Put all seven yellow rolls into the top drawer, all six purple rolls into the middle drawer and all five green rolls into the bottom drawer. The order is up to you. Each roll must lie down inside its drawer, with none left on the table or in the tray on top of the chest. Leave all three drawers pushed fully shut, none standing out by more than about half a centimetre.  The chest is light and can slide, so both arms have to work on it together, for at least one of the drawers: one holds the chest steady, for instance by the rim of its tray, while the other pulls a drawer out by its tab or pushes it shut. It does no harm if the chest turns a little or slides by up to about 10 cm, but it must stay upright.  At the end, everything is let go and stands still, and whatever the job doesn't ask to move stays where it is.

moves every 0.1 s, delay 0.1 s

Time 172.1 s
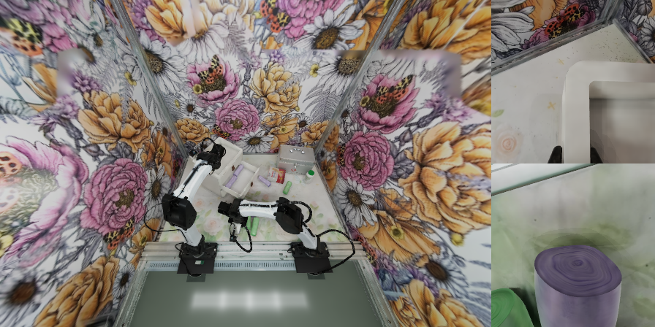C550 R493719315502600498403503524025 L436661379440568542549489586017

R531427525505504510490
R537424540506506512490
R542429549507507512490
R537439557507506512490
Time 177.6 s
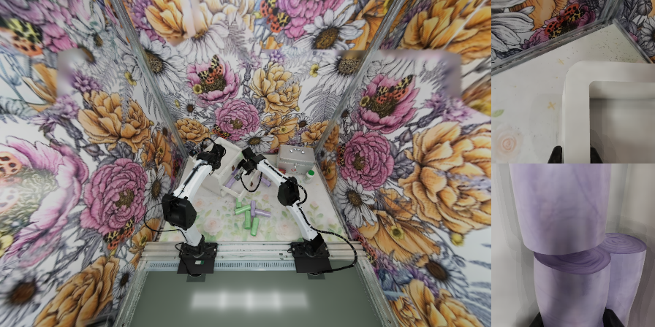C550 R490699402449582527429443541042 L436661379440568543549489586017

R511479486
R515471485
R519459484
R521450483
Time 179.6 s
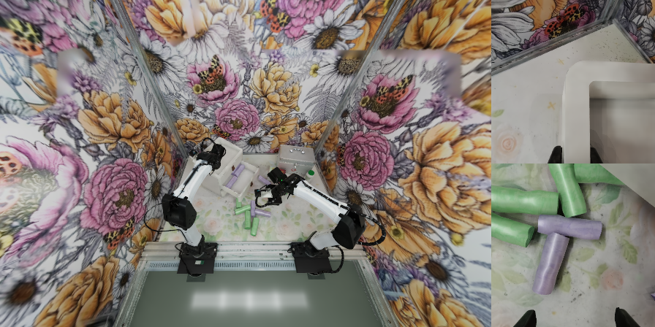C550 R533688337463593506497493600060 L436661379440568543549489586017

R500547488493525500500
R494537498497519501500
R493520505501512501500
R495512505502507501500
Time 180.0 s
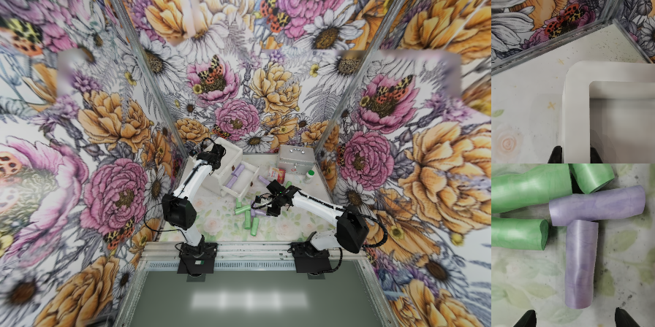C550 R535703331466594504521504598060 L436661379440568543549489586017

R499506503502504500500
R501505500
R504506498
R504506497
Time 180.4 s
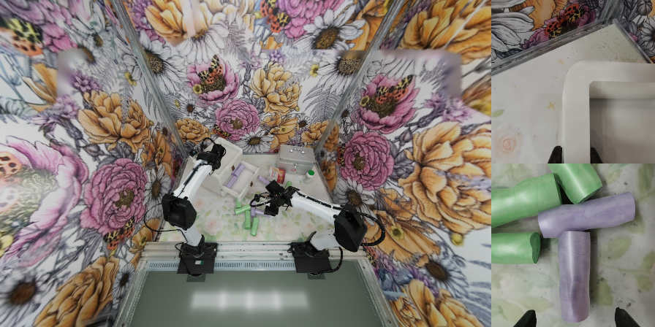C550 R533704333464593506526503597060 L436661379440568543549489586017

R504505497
R502502498
hold
hold
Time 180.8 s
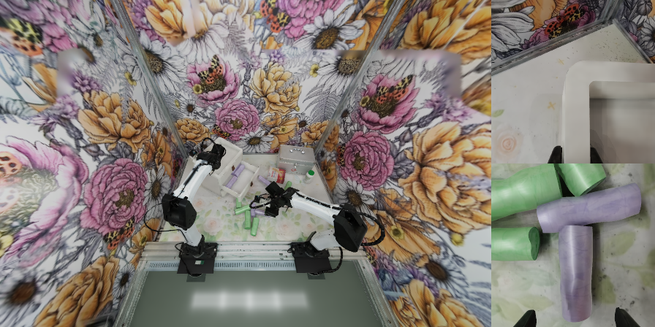C550 R534705332466594506526503597060 L436661379440568543549489586017

hold
hold
hold
hold
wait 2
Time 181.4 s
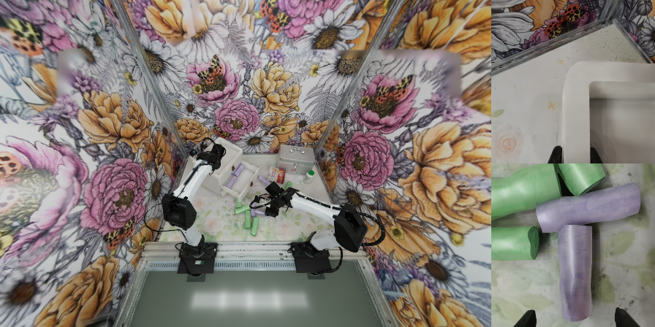C550 R534705332466594507526502597060 L436661379440568543549489586017

hold
hold
R494514502500498500500
R488528504
R486541505500497500500
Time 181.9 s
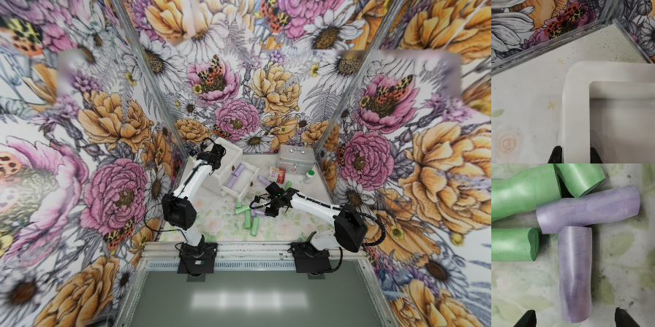C550 R533706332466594507525502597060 L436661379440568543549489586017

R486547506
R489537507
R489527508
R490517508502500502500
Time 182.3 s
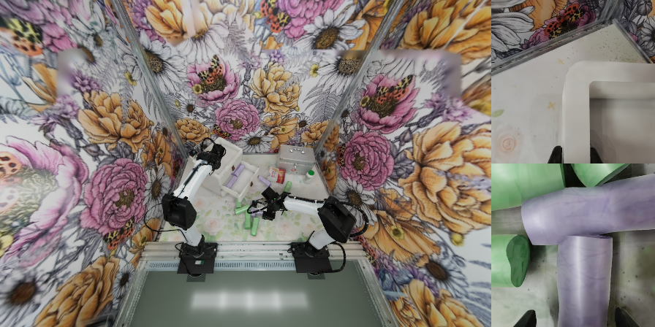C550 R531720332467594504523503597060 L436661379440568543549489586017

R492515507
R495512504
R498510503
R500507501500501500460
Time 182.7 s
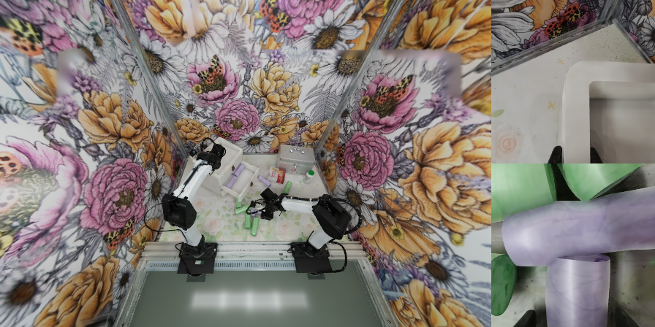C550 R529723333465594506522502597060 L436661379440568543549489586017

R500506500499501499460
R501504500499501499468
R501502500499500499485
R501500500499500499486
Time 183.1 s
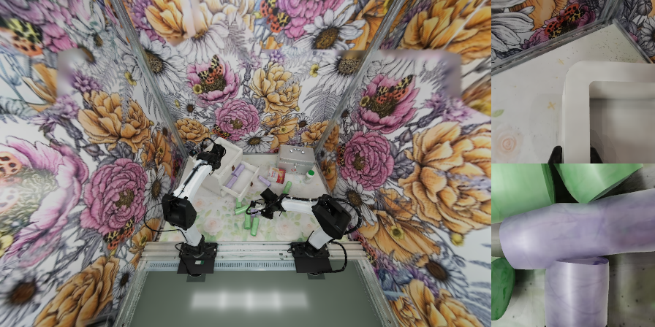C550 R529723333465593507523501597024 L436661379440568543549489586017

R501498500499500499486
R505488498
R509478496
R512465495499504499490
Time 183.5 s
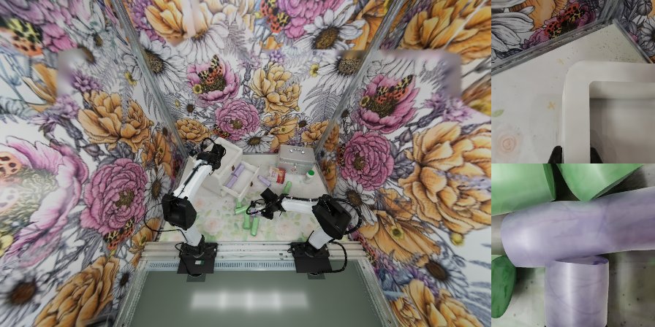C550 R530722333466594506523502597024 L436661379440568543549489586017

R514455497499507500490
R509441509498520501490
R507432518496531501490
R500429533494544502490
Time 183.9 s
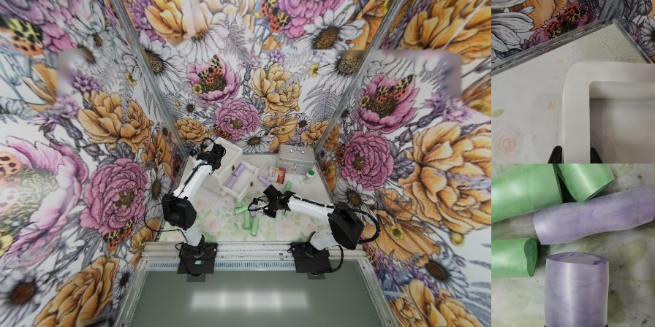C550 R531708333464593510531502595024 L436661379440568543549489586017

R496430541493552503490
R491440549491558506490
R488452554489561507490
R485465558489562509490
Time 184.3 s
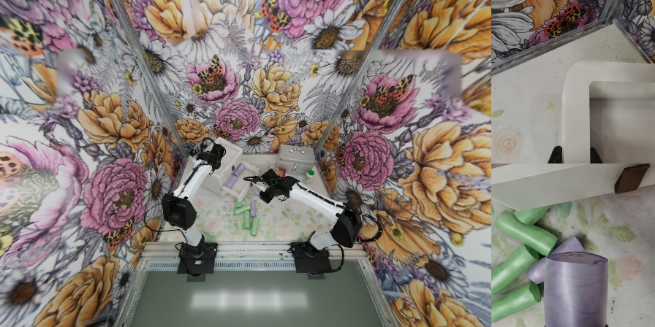C550 R524684347463590524569509572024 L436661379440568543549489586017

R481470562490562511490
R478478564492560514490
R477483565494558515490
R478493564495554516490
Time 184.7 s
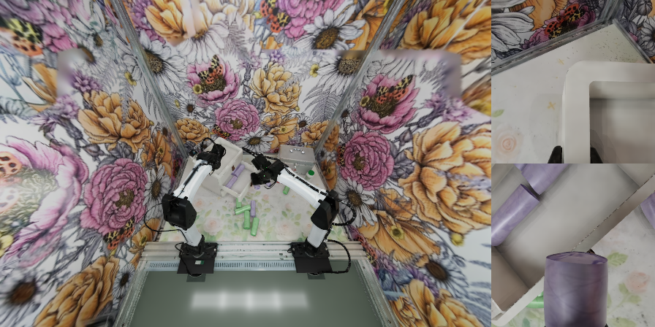C550 R514674366469588536594524523024 L436661379440568543549489586017

R477499563497550516490
R480508558498544515490
R481513555498540513490
R488517544499532510490
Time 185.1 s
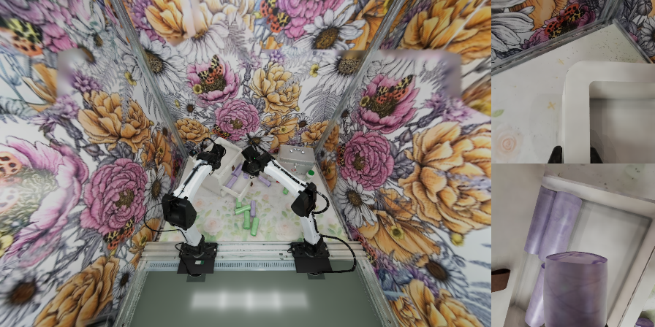C550 R503674384473585546590540480024 L436661379440568543549489586017

R494518535500526508490
R504514520499518504490
R505503515502512503490
R505497514503507502490
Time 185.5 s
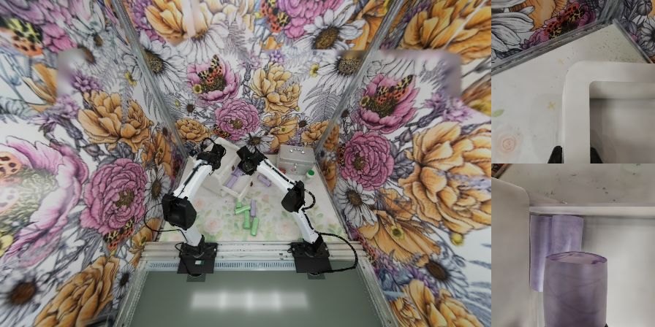C550 R499680391477585548581544461024 L436661379440568543549489586017

R505496513503505501490
R505496512503504500490
R505496512504503500490
R506500510503503499490
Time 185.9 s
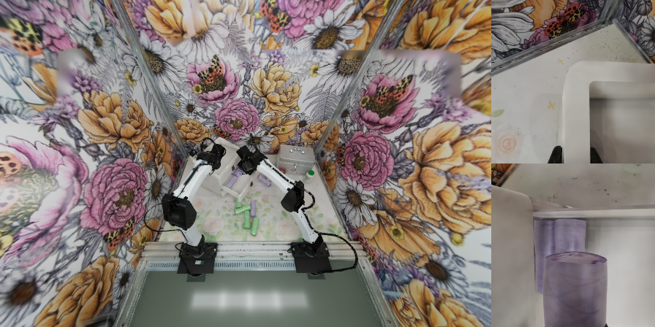C550 R499679393477584550578547458024 L436661379440568543549489586017

R505503507
R503504504
R500505501
R499505499
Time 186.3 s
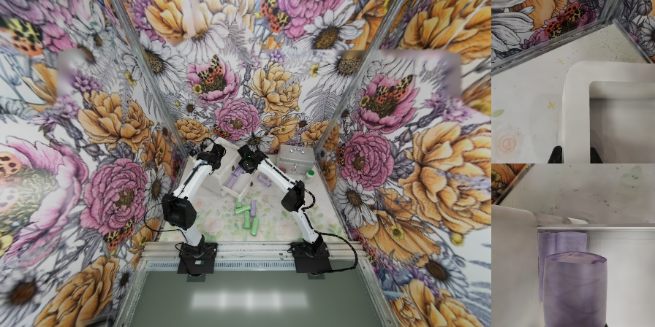C550 R500678395478582552577547457024 L436661379440568543549489586017

R499505499
R499504499
hold
hold
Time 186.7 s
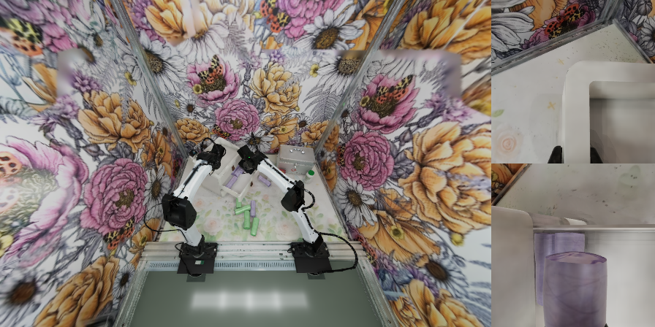C550 R500679395479583552577547457024 L436661379440568543549489586017

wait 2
R498513502498499498490
R496528504497500496490
R495537506496500495490
R495537507497500494490
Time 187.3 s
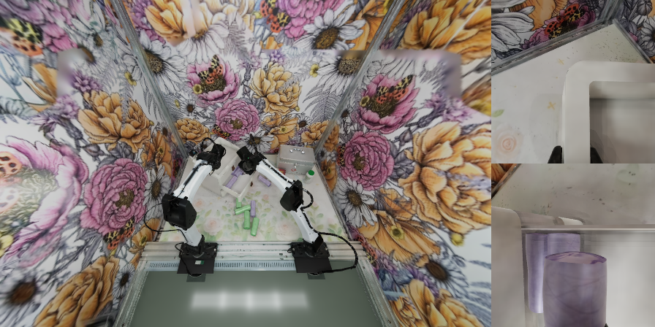C550 R500685396482585550578543455024 L436661379440568543549489586017

R497525507499500496490
R497514507
R497506505502499499490
R498507505
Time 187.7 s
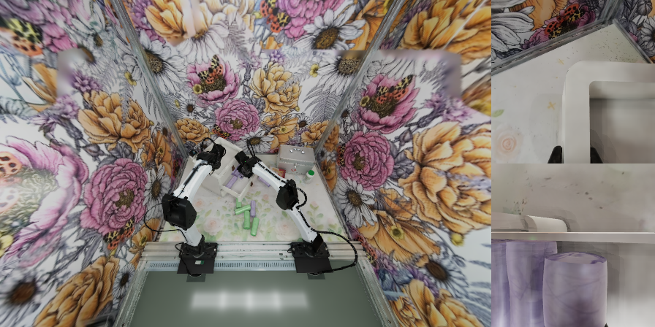C550 R499696397486587547580538453024 L436661379440568543549489586017

R499507503
R500508501
R501503500500499498519
R501499500500499498519
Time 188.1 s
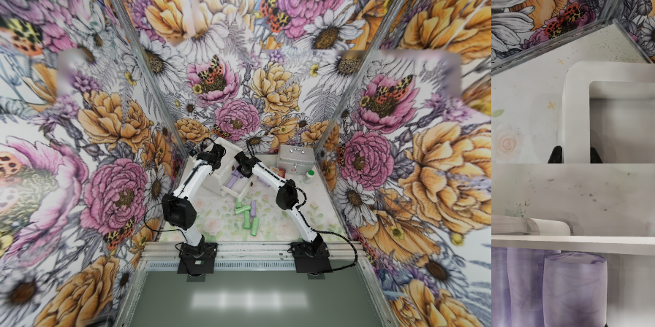C550 R499698398486587548580539454024 L436661379440568543549489586017

R501497500500499498515
R501495499
R503488497500499499500
R505480496501499501500
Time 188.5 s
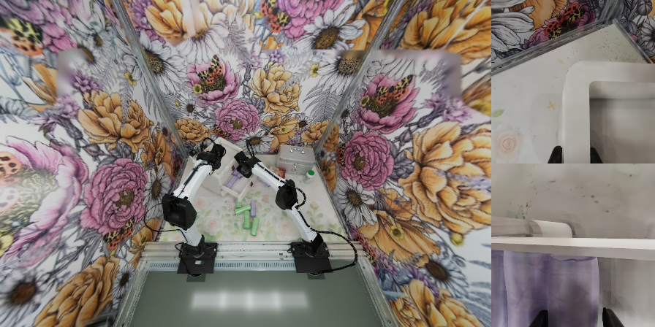C550 R498698399486586548580539454042 L436661379440568543549489586017

R507470495502499502500
R508459494503499504500
R510440492504496505508
R513425490505493506508
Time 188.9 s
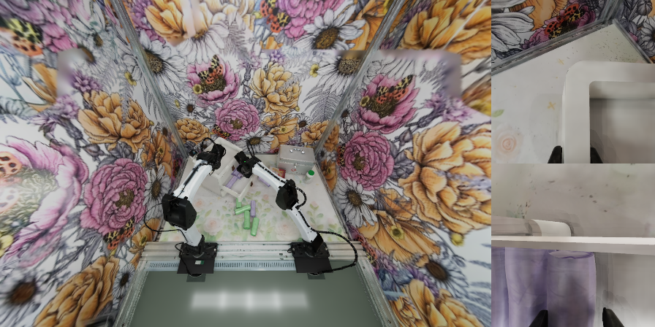C550 R499696398485586548580539454044 L436661379440568543549489586017

R529418485505483500500
R544416480505473494500
R557433475505466489500
R562454472504463487500
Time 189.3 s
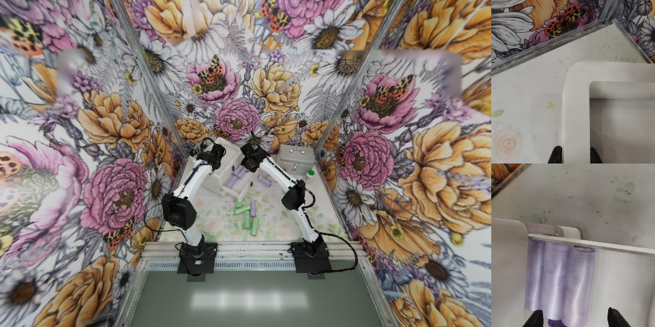C550 R507676397479584551585541467050 L436661379440568543549489586017

R559484471504461485500
R549500476505460487500
R542516481508457488500
R537523486510454490500
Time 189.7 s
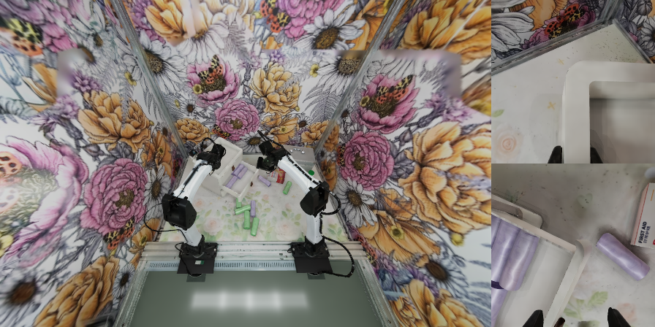C550 R527672390479587544596528491050 L436661379440568543549489586017

R533534491513450491500
R528542495515447492500
R518545499516449494500
R509543503517452495500
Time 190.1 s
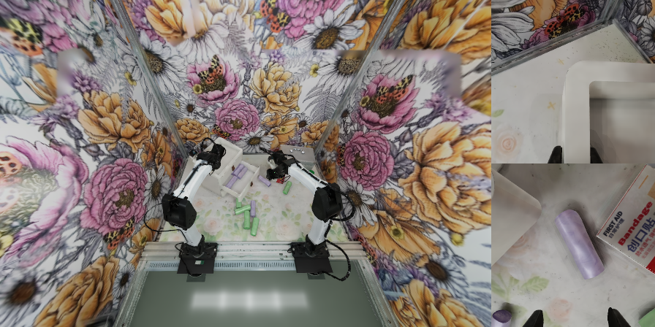C550 R544690384475591534594514530050 L436661379440568543549489586017

R497528508517461499500
R491519511515469501500
R488507511511479502500
R490501507507487503500
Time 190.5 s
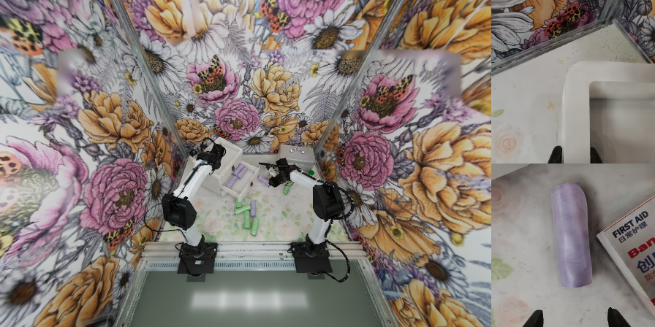C550 R549706383469589533578504563050 L436661379440568543549489586017

R492497502504492503500
R493496499502494504500
R494497497500495504500
R495497496499496504500
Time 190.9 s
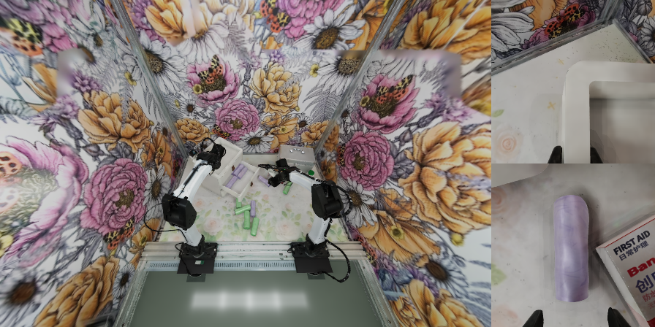C550 R547707386466587535572500570050 L436661379440568543549489586017

R496497497499497503500
R498497497
R499498498
R500498498
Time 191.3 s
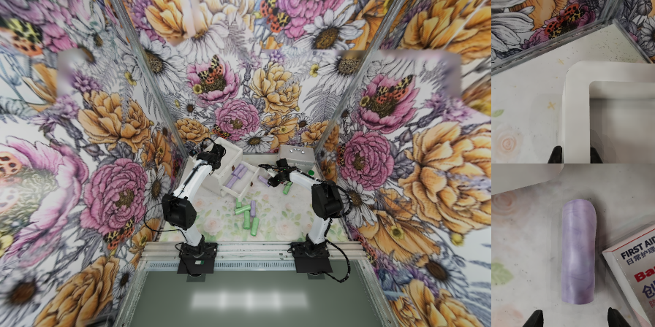C550 R546706385463586534570502572050 L436661379440568543549489586017

R501499499
R501499499
hold
hold
hold
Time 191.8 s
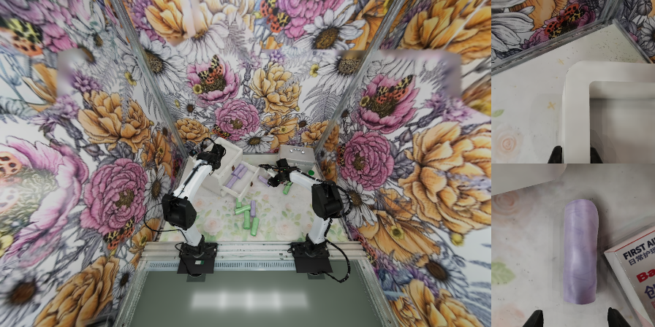C550 R546706385462586533569502572050 L436661379440568543549489586017

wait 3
R500498501
R493512507501502500500
R487525513
R485539516
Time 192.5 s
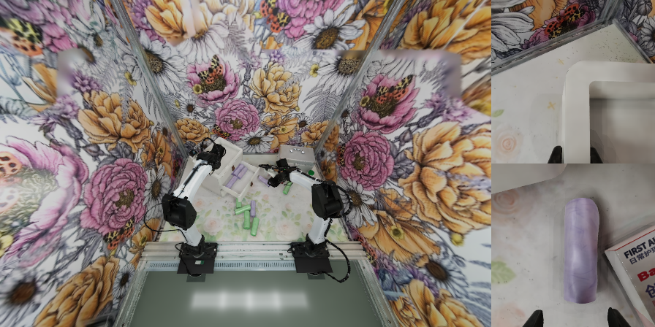C550 R546707386462586534570502572050 L436661379440568543549489586017

R485551515500503499500
R487544511
R490534509
R492523508
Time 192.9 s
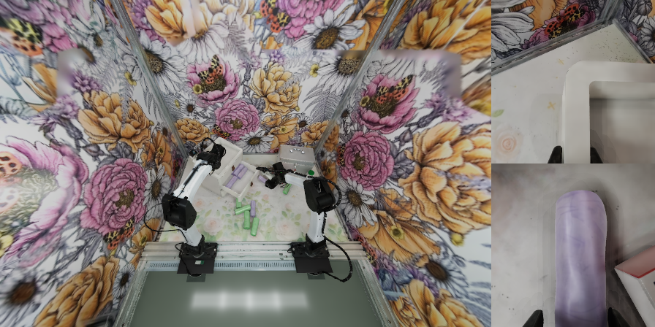C550 R543719388464587533571503570050 L436661379440568543549489586017

R493520507
R494517504
R494515502
R495513500
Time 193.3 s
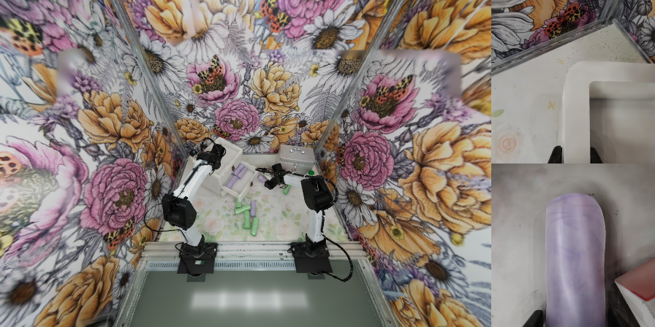C550 R543722390463586535571502570050 L436661379440568543549489586017

R495513499
R496513499499500499460
R496512498499500499460
R497508498499500499478
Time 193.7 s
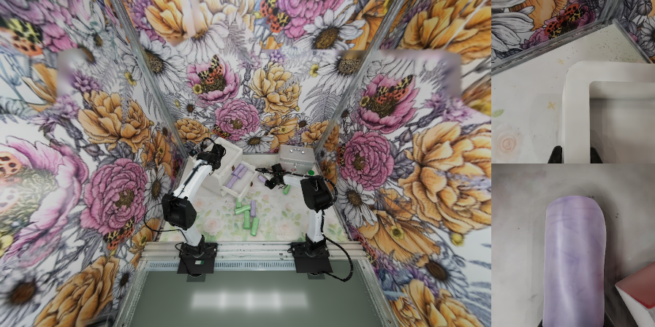C550 R542723391463586536572502570028 L436661379440568543549489586017

R498505497498500499486
R500502496498500499486
R500499496497500499486
R504490494
R508480492
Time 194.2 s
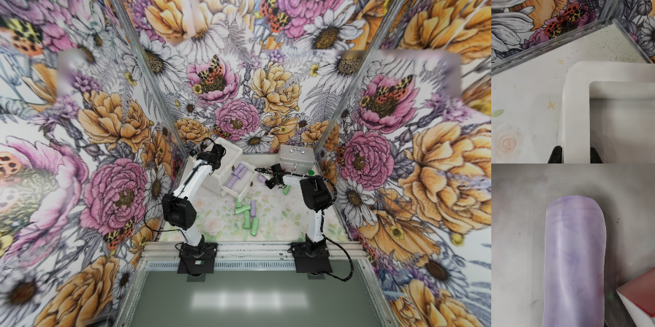C550 R542723391463585537572501570024 L436661379440568543549489586017

R513467488497502499490
R517454486497505500490
R517437485498514503490
R518426484497522505490
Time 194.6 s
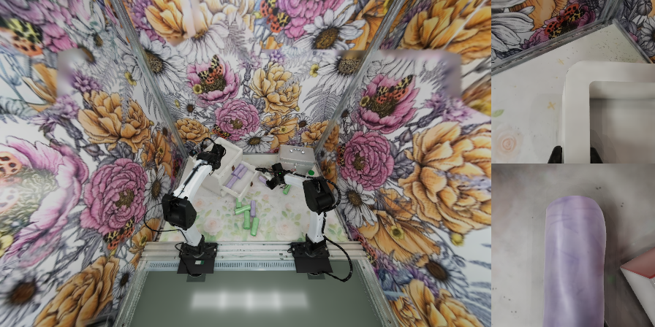C550 R543717387465588533573503569025 L436661379440568543549489586017

R514417480495533507490
R509411477493540509490
R495411478492546511490
R482414476492548512490
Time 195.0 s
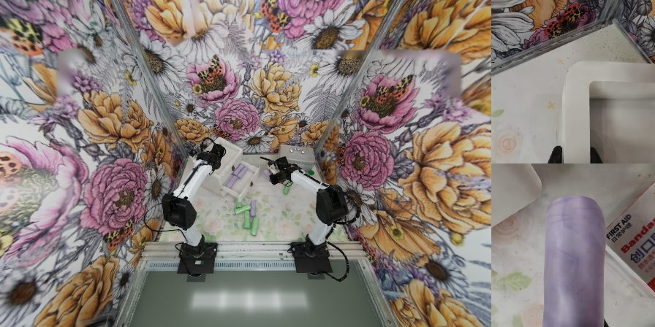C550 R546694382470587540589511544025 L436661379440568543549489586017

R466432481491550513490
R459447486491551512490
R453470497492551512490
R451491505492550511490
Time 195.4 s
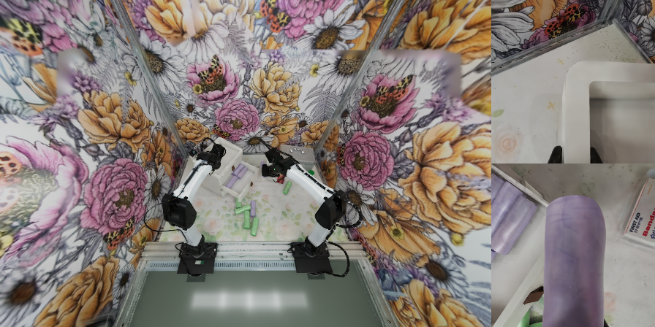C550 R529671379475584547596526505025 L436661379440568543549489586017

R457507510493546509490
R462510514496542508490
R475508514499534506490
R486505512501527505490
